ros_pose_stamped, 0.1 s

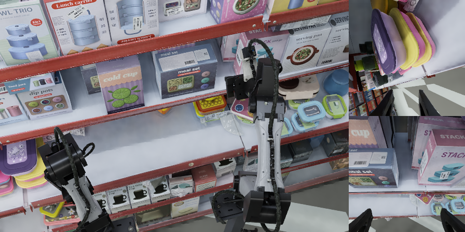R 276 -278 521, 83 0 -56, -1 -100 0, 93. L 270 371 188, 58 54 -61, -39 -48 -79, 36. Camera -423 113 1562, 50 -13 -85, -25 -97 0
right_pose: {position: {x: 0.2756, y: -0.2779, z: 0.5207}, orientation: {x: 0.882, y: -0.003, z: 0.470, w: 0.001}}
right_gripper: {position: 0.0932}
left_pose: {position: {x: 0.2699, y: 0.3707, z: 0.1876}, orientation: {x: -0.837, y: 0.324, z: -0.196, w: 0.396}}
left_gripper: {position: 0.0356}

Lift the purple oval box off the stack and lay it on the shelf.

left_pose: {position: {x: 0.2900, y: 0.3832, z: 0.1916}, orientation: {x: -0.803, y: 0.336, z: -0.193, w: 0.454}}
left_gripper: {position: 0.0354}
